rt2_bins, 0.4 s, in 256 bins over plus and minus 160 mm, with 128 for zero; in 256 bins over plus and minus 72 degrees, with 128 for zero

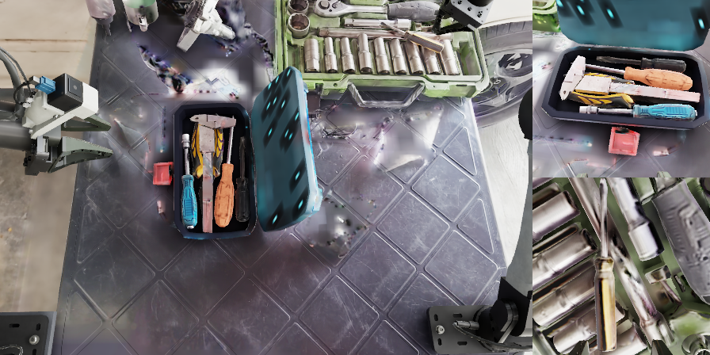R 517 -358 108, 15 19 -97, 88 -47 5, 37. L 257 193 160, 11 -81 -58, -99 -14 1, 39. Camera -2 0 704, 35 -6 -94, -2 -100 5

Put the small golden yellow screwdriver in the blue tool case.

0 128 128 125 128 128 128 150 128 128 128 128 128 128 145
